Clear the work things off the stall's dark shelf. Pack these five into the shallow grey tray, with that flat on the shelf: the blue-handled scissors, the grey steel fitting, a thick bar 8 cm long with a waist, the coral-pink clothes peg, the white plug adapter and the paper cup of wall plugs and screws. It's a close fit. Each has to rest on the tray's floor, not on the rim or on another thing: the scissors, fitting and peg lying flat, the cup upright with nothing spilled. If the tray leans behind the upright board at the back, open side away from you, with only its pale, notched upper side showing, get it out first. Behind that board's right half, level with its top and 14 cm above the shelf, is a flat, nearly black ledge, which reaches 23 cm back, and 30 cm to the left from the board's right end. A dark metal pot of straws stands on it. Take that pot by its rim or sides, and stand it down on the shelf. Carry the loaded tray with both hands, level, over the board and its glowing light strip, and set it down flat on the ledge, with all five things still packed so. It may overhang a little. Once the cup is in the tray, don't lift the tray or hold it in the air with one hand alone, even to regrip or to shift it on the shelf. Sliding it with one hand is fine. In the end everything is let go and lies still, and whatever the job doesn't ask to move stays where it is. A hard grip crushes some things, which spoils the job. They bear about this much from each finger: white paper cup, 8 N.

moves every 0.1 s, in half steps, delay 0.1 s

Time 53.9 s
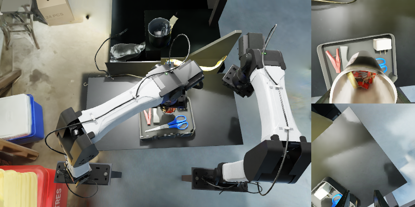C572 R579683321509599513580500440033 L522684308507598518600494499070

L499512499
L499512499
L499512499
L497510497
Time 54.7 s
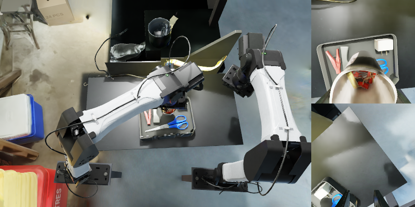C572 R579683321509599513580500440033 L522685308505598518600495499070

hold
L505506506499502501500
L512514510497502503500
L515528513494502505500
L518534513495500507500
L518532513496500504500
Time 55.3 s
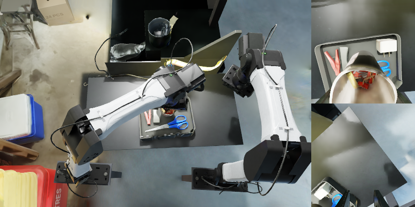C572 R579683321509599513580500440033 L522690308502599516600498499070

L518528513497500503500
L518520513499502501500
L515512513
L515504513500502497500
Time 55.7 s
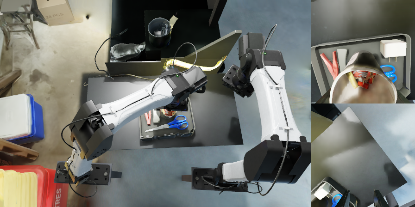C572 R579683321509599513580500440033 L523697309497599512600503499070

L514500512
L512498510500500497500
L512498510
L511496509
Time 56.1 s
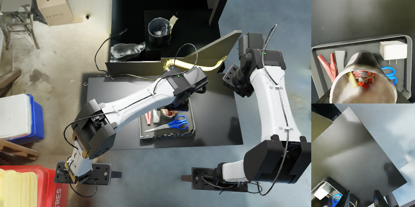C572 R579683321509599513580500440033 L523699309496599512600504499070

L511492509
L511492509
L511492509
L507494507
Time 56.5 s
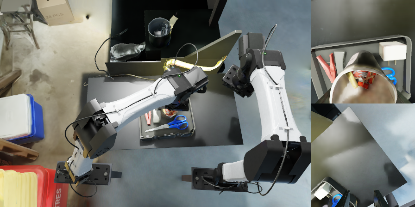C572 R579683321509599513580500440033 L524698309497599513600503499070

L504496504
hold
hold
hold
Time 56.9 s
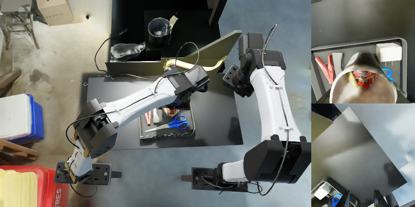C572 R579683321509599513580500440033 L525698310498599513600502499070

hold
L500500497499502501522
L500500497499502501522
L499500499499502501511
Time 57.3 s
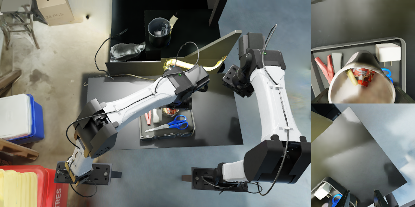C572 R579683321509599513580500440033 L525697310498599514600502499086

L499504499
L499504499
hold
L499486499502500496500
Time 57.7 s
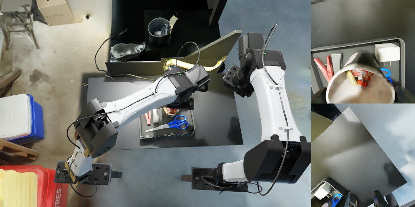C572 R579683321509599513580500440033 L526698310498599513600502498091

L499472499505500493500
L499446499509500486500
L499418499514500479500
L477396516521506475500
L455390531525514474500
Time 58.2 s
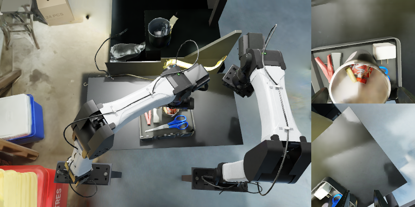C572 R579683321509599513580500440033 L526693310503599516600498498091

L422404560526524478500
L399422579527532486500
L397436592529538490500
L406438592531544493500
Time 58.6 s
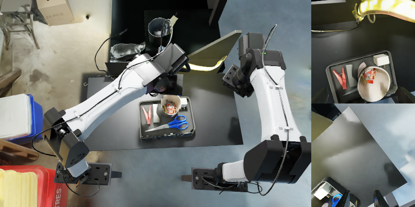C572 R579683321509599513580500440033 L515678322517594529598486489091

L421438594533548494495
L432438598534550496495
L453436608537550496495
L472426623541550492495
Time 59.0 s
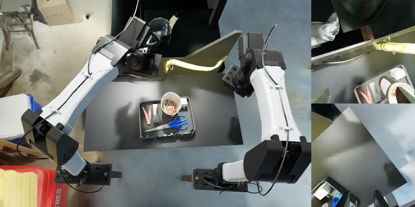C572 R579683321509599513580500440033 L500670340526588539594486470087

L497442630540548496495
L510458632537546499495
L536466630538544497495
L550466631541542497495
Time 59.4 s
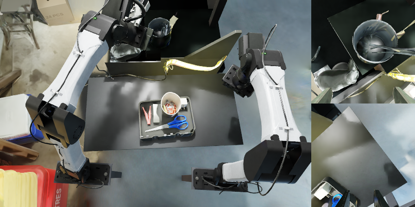C572 R579683321509599513580500440033 L498661364537579549586491449080

L560474613538536497495
L562484597534532499495
L540498558521522499495
L522508524508514500495
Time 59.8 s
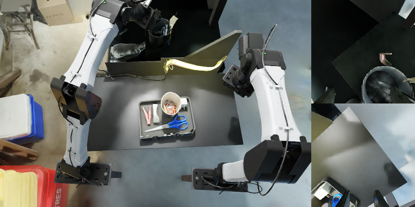C572 R579683321509599513580500440033 L507660383547568556576502435072

L510502502503508500495
L507490499503504497495
L507488499503504497495
L504490499501502499495
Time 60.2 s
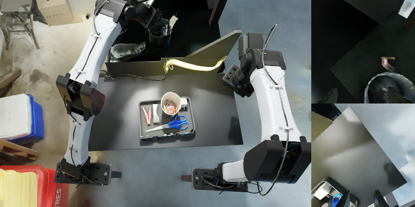C572 R579683321509599513580500440033 L508662385548568555573504432065

L504492499500502497495
L506496500500502497495
L504500499500502497495
L503502500499502499495
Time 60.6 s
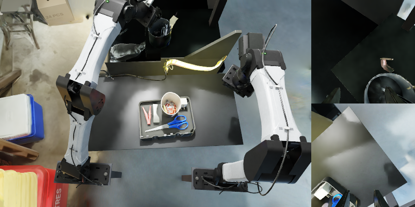C572 R579683321509599513580500440033 L508661385549568556573504432058

L501502499500502500495
L501502499500500500495
L500500500500500500495
L500502500500500500495
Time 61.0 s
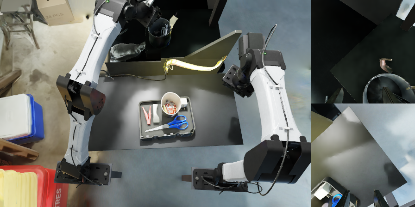C572 R579683321509599513580500440033 L509661385549567555573503431051

L500500500500500500495
L500502500500500500495
L500502500500500500495
L499502499500500500495
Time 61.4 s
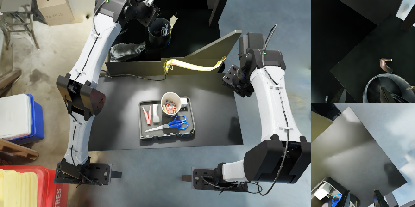C572 R579683321509599513580500440033 L509661385549567555573503431044

L499500499500500500495
L499496499500500500495
L499490499501500499495
L499490499501500499495
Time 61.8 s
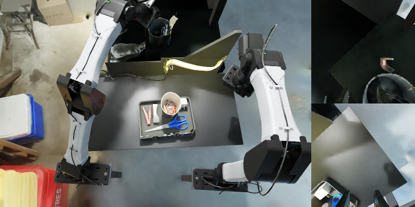C572 R579683321509599513580500440033 L509662385549568555573503431037

L500490497
L500490497
L499490499
L499490499
L496498493499500501500
L492508488
L492522488493500504500
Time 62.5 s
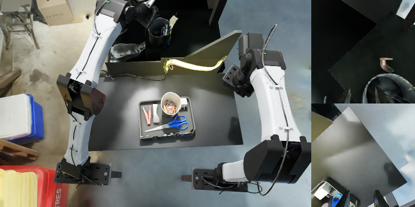C572 R579683321509599513580500440033 L509663385549568554572502431034

L493528490490500504500
L495528494490500504500
L496536498491500505500
L497536500493500504500
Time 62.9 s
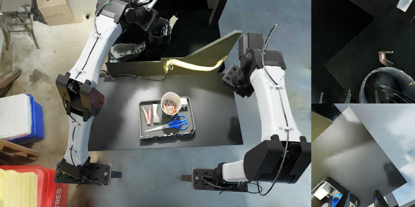C572 R579683321509599513580500440033 L508665383548571551572501431034

L497538503493500504500
L497538503493500504500
L497532503494500503500
L497530503494500503500
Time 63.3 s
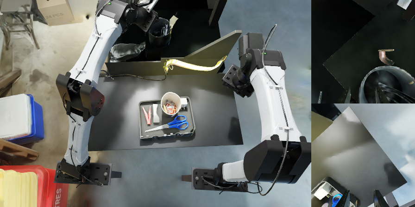C572 R579683321509599513580500440033 L508667383548572550572500431034

L497530503494500503500
L498526504
L498526504
L498526504
L498524504
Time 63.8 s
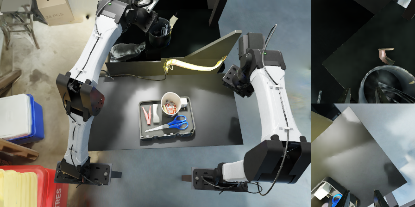C572 R579683321509599513580500440033 L508668383548572550572500431034

L498522504
L498516504
L497508503
hold
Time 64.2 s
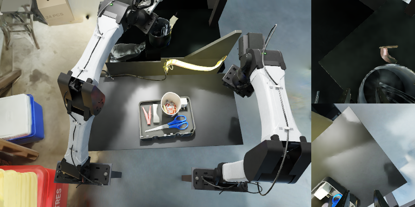C572 R579683321509599513580500440033 L508671383547574548572499431034

L496498501
hold
hold
L500496500
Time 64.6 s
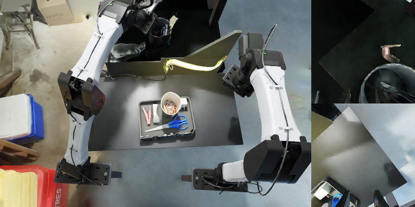C572 R579683321509599513580500440033 L508671383547574548572499431034

L501496499
L501496499
L501496499
L501494499
L501492499
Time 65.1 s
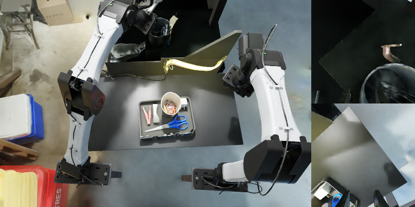C572 R579683321509599513580500440033 L508671383547574548572499431034

L501492499
L501492499500500500491
L501492499500500500491
L501492501501500499482
L503492503503500500483
L501496501501500499487
